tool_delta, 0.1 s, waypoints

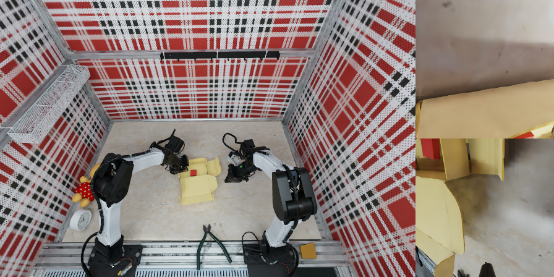R 85 799 406, -60 80 -5, 79 60 10, 0. L -120 859 502, 38 91 19, 89 -41 20, 0. Camera 875, -1 77 64, 100 1 0

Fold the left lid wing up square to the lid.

R524503531523497497500 L494489510504497499500
